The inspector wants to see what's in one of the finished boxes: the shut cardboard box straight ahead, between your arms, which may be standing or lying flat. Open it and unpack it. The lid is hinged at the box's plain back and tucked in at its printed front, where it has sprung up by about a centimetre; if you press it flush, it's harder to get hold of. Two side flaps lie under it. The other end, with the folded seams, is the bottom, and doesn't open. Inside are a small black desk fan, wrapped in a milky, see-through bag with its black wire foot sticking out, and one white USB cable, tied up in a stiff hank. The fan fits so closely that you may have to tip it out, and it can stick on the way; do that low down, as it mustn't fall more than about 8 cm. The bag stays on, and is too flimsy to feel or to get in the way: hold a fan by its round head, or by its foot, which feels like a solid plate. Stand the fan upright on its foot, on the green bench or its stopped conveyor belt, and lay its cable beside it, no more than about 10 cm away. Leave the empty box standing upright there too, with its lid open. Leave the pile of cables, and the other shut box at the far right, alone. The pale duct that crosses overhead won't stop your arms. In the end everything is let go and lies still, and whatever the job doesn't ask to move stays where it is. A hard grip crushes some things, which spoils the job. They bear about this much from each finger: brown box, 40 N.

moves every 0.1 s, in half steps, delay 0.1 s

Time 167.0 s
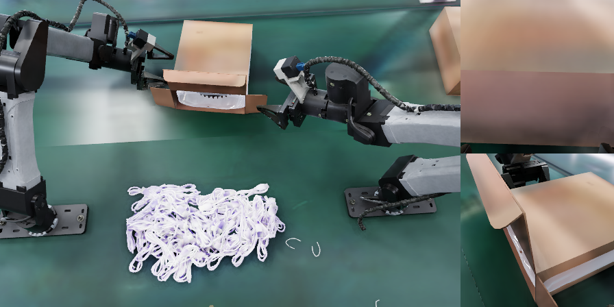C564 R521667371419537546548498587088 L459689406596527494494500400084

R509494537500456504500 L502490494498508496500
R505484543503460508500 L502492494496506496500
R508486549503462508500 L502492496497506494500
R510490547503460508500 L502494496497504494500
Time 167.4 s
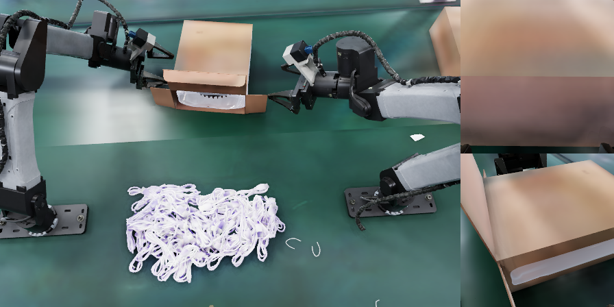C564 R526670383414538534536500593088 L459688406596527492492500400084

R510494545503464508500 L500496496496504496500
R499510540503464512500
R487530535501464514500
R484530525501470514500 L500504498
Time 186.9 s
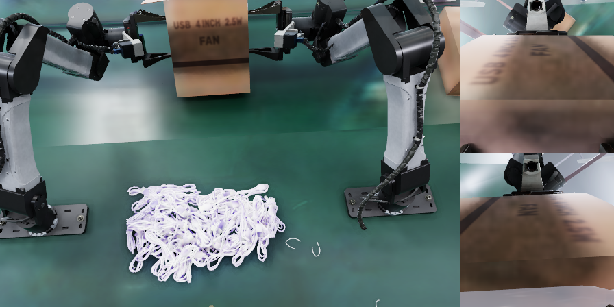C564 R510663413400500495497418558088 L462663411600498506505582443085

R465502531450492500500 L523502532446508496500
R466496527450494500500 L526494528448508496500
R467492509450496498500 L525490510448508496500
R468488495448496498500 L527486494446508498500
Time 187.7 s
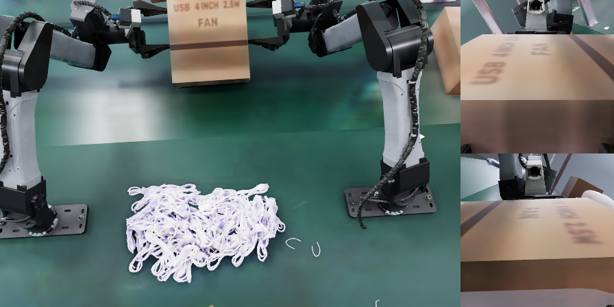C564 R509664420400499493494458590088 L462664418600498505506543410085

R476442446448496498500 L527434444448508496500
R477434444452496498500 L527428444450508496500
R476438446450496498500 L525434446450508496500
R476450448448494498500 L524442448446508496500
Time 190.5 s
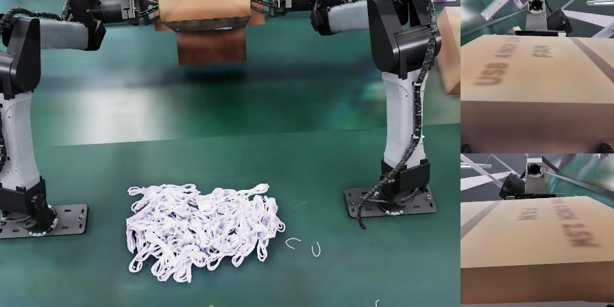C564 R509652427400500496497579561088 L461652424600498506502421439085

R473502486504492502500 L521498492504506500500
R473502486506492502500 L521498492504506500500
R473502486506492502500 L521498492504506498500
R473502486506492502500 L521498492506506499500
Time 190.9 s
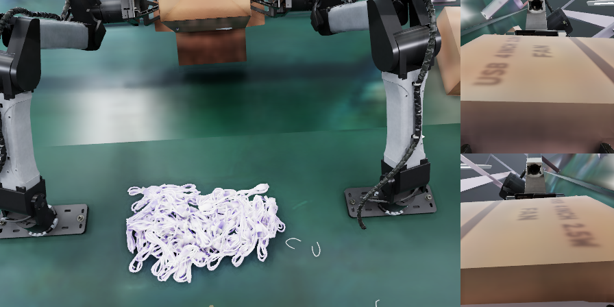C564 R509652427400500496497580560088 L461652424600498506502420439085

R473502486506492502500 L521498492506506499500
R473502486506492502500 L521498492506506499500
R473502486506492502500 L521498492506506499500
R473502486506492502500 L521496492506506499500
R473502486508492503500 L521496492506506500500
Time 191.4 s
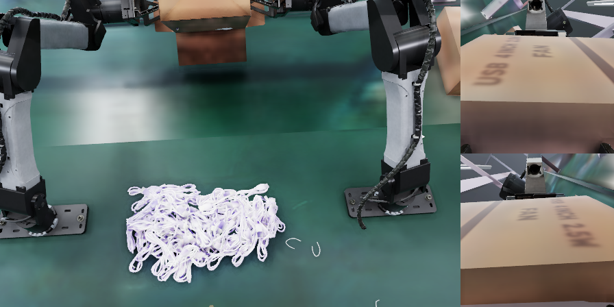C564 R509652427400500496497580560088 L461652424600498506502420440085

R473502486508492503500 L521496492506506500500
R473502486508492503500 L521498492506506499500
R473502486508490503500 L521498492506506499500
R473502486508490503500 L519498492506506499500
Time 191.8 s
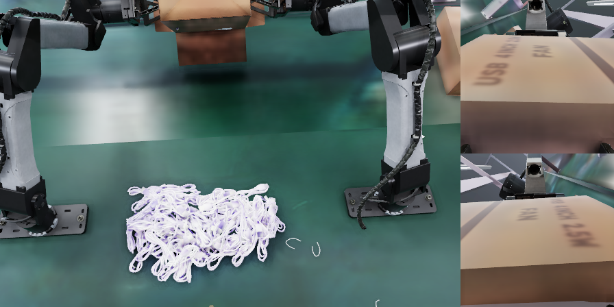C564 R509652427400500496497580560088 L461652424600498506502420440085

R473500492504492502500 L520494498502506500500
R472496500500492502500 L520492504498506500500
R471498506496492502500 L519494512494506500500
R471502508492492501500 L519498514490506499500
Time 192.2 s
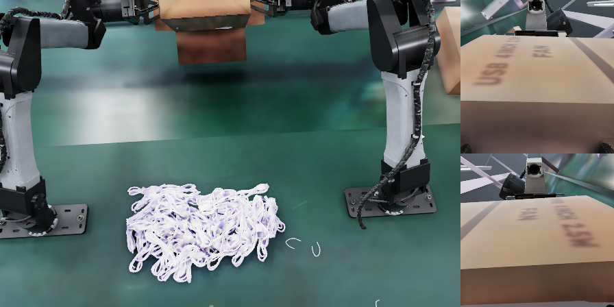C564 R509652428400499496497581559088 L461652425600498506502420441085

R471510506488490499500 L519506512488508499500
R469514506486490499500 L519510512486508499500
R469516506484490499500 L521510512484508499500
R469516506484490499500 L521508510486508499500
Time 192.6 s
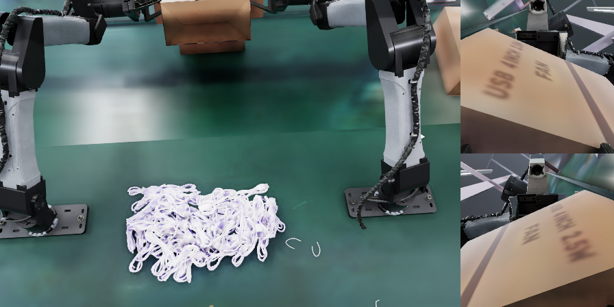C564 R509651432400499496497584554088 L461652429600498506502416446085

R470518500488490499500 L522508504490508499500
R470520498490490499500 L522510500490508499500
R468522495488490499500 L522512500490510501500
R468524493490490499500 L522512498492510501500
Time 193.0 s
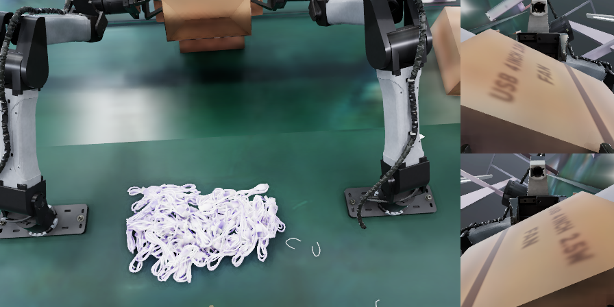C564 R509651435400499497497587549088 L461652433600497507501412452085

R468526493490488499500 L522516498492510501500
R468528495488488499500 L522518500490508499500
R468526493490488499500 L522518498492508499500
R469526487494488500500 L525520494494508500500
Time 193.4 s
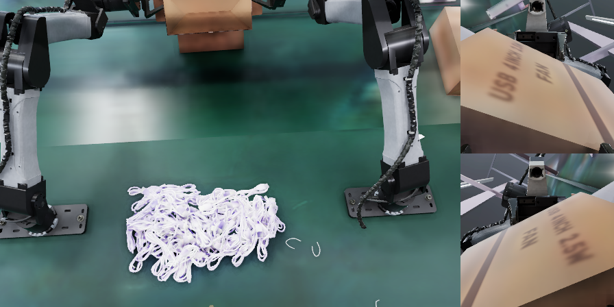C564 R508651437400498497497589545088 L461652434600497507501411455085

R469526481496488498500 L525520490498508502500
R470526479496488498500 L525520488498508502500
R470526479498488498500 L525520488500508502500
R470528479498488498500 L525520488500508502500
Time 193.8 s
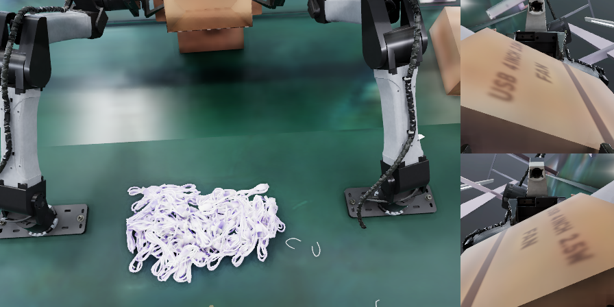C564 R508651438400498497497590544088 L461652435600497507500410457085

R470528479498488498500 L525520488500508502500
R470526479498488500500 L525520488500508502500
R470526477498488500500 L525520488500508502500
R470526477498488500500 L525520488500508502500
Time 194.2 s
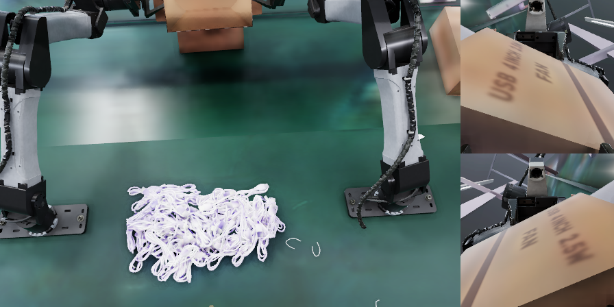C564 R508651438400498497497590544088 L461652435600497507500410457085

R470528477500488498500 L525520488500510502500
R470528477500488498500 L525520488500508500500
R470528477500488500500 L525520488500508500500
R470526477500488500500 L525520486502508500500
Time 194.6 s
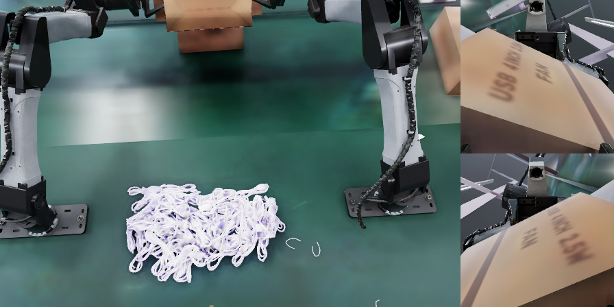C564 R508651438400498497497590543088 L461652435600497507500410457085

R470526477500488500500 L523520486502508502500
R470526477500488498500 L523520486502508502500
R500500500500500500500 L500500500500500500500
hold
hold
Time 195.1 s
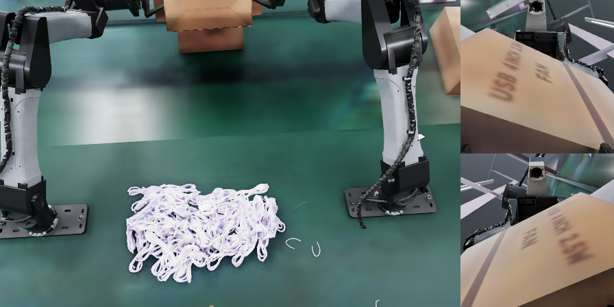C564 R508651438400498497497590543088 L461652435600497507500410457085

R496502496
R495504494500486506500 L506504495504502496500
R495506490501474512500 L511506491507504491500
R495510488515474513500 L511508487519504492500
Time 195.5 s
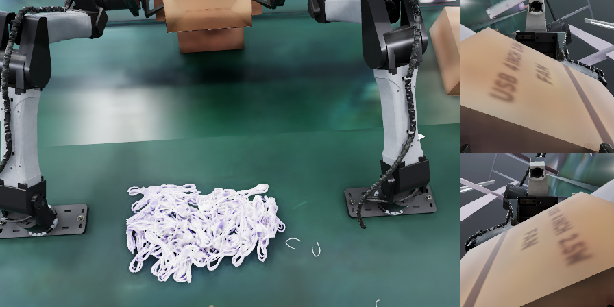C564 R509650438400497496496591541088 L461651435600497507500409458085

R492518477527480512500 L512516481531504494500
R491514465539486509500 L512518477538504499500
R489510467548490508500 L512522477546504502500
R486514471554494506500 L514526477552502504500
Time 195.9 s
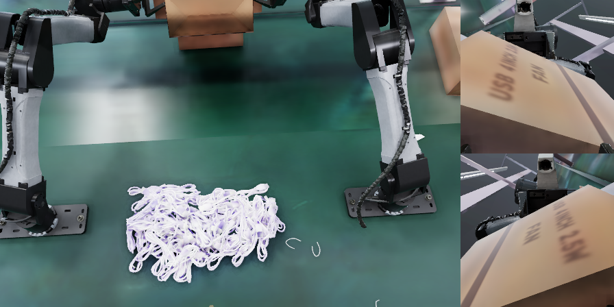C564 R510651437401493487487586549088 L461651434600493506497415447085

R486524473556496507500 L514528477554502504500
R486528475552498504500 L516526477552500506500
R482524474546500502500 L516520477548500506500
R476514474534502497500 L520514480533498509500
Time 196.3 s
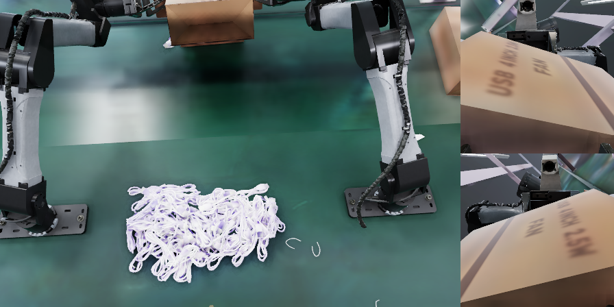C564 R510654435401494486486572568088 L461654432600494505499429429085

R472506476523504492500 L524504480521498510500
R472504480515504493500 L524498482511498509500
R469502481510502495500 L524494482507500507500
R469502481508500497500 L526494480506502504500
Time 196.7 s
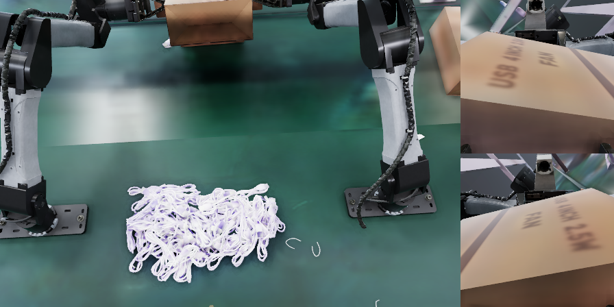C564 R510655434401498489490565575088 L461656432600497508504436423085

R472502480506498497500 L524494478506504504500
R472500478506496499500 L522494476504506502500
R474500476504494498500 L522492476504508502500
R474498476504494500500 L522492476502508502500
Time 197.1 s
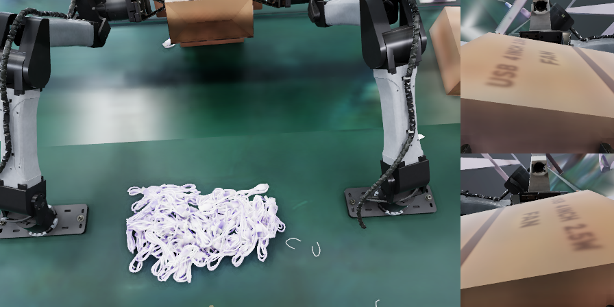C564 R509655435400500491493564577088 L462656432599498510507437422085

R474500476504494500500 L522492476502508502500
R474498476504494500500 L522492476502508502500
R474498478504494500500 L522492478502508500500
R474498478502494500500 L522492478502506500500
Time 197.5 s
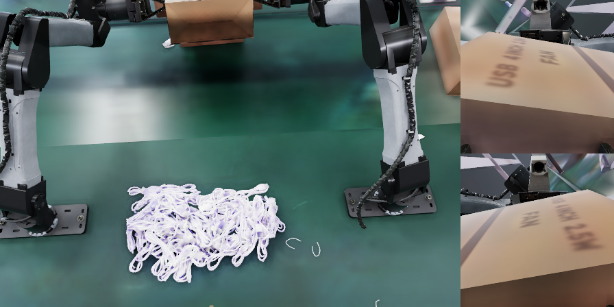C564 R509655434400500491492564577088 L462656432599499510507438422085

R474498478502494500500 L522492480502506500500
R474498478502494500500 L522492480502506500500
R474498478 L522492480502508500500
R474498480 L520492482502506500500
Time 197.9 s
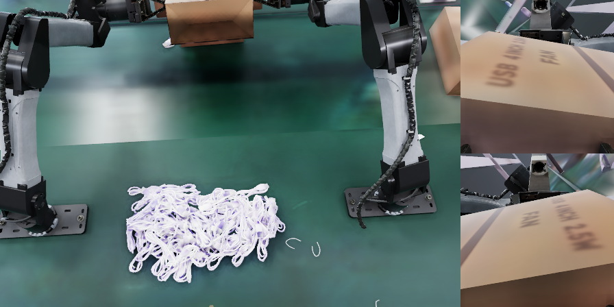C564 R509655434400500490492563577088 L462657431599499510507438422085

R474498480 L520492482502506500500
R474498480 L520492482502506500500
R474498480 L520492482502506500500
R474498480 L520492482502506500500
R474498480 L520492482502506500500
R474498480 L519492484502506500500
R474498480 L519492484500506500500
R474498480 L519492484500506500500
R474498480 L519492484502506500500
R472496480504496498500 L524492480504506500500
R469496481508498499500 L526490478508504503500
R470488479508498499500 L526482476508504501500
R470478479 L528472476506504500500
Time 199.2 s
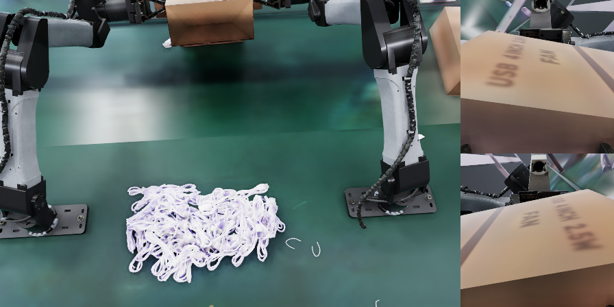C564 R509655434401500490492562578088 L462657431599499510508439421085

R470474477 L528466476506506500500
R470470475 L528462476506506500500
R471472465504502500500 L527462466506506499500
R471474458502502502500 L524466458504506498500
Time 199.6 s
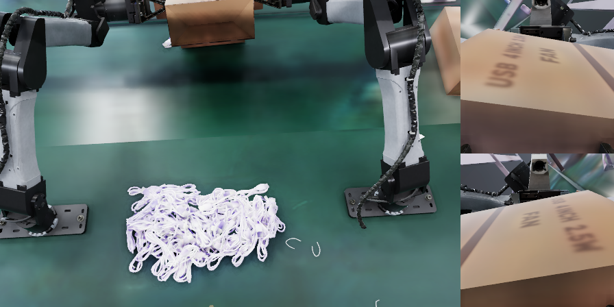C564 R510653432401501490492562578088 L462655429600500509507438422085

R470478445498502502500 L522468448500506498500
R469476441498504502500 L519466445498504498500
R468474445490504501500 L516464449492506497500
R468474451484504501500 L516466457486506497500
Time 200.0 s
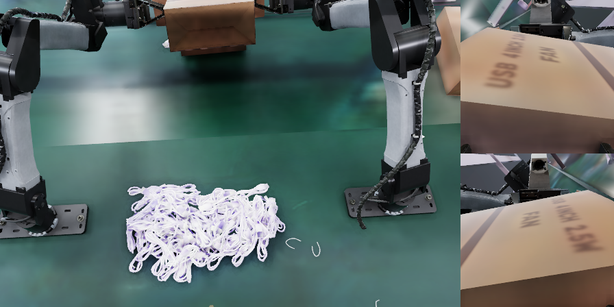C564 R510652425400501490493566575088 L463654422600501507506435424085

R469482461476504500500 L517472465478506496500
R471490463470504498500 L517482467470504496500
R473496464470502498500 L519488467470504496500
R473498464472502498500 L519488467472502496500
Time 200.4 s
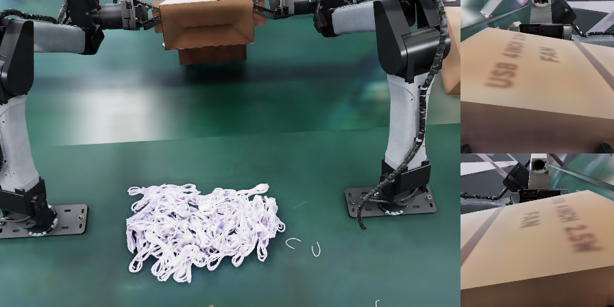C564 R510651420400501492496575566088 L462653418600501505504426433085

R475498464476502498500 L519488465476502496500
R475500462478500500500 L519488465478502496500
R475500462480500500500 L519488465480500496500
R475502460480500500500 L519490463482500497500
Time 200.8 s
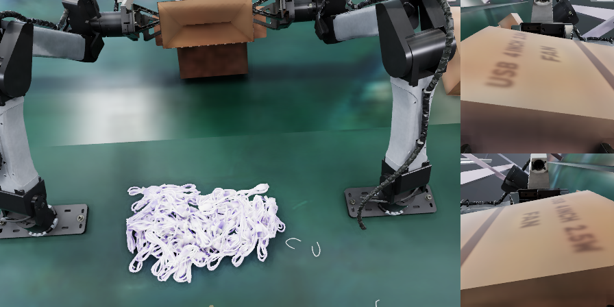C564 R510652416400502492497584555088 L462655413600501504503416445085

R478502456482500501500 L517490461484500497500
R478500454484502501500 L517488461486498497500
R480498452488502501500 L517486459490498497500
R480500450490502501500 L518486457492498497500
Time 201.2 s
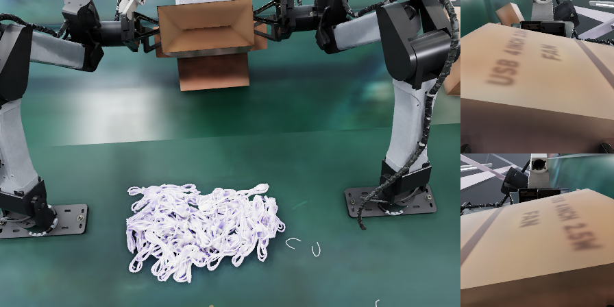C564 R510654410400502492498589545088 L463657407600501503503411455085

R480500448494502500500 L516486455
R480500446 L516486455498496498500
R482498448 L516486455
R482498454 L515484461504498498500
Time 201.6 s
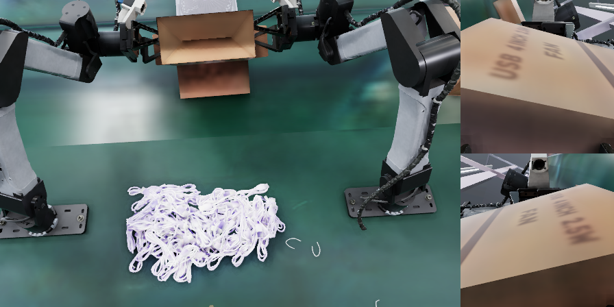C564 R510654402400502492498591542088 L463657399600502503503409459085

R483496462 L515484469506498497500
R483496468504502502500 L514482477508498497500
R482494472506502502500 L514480481510496497500
R482492476508502503500 L513478483510496497500
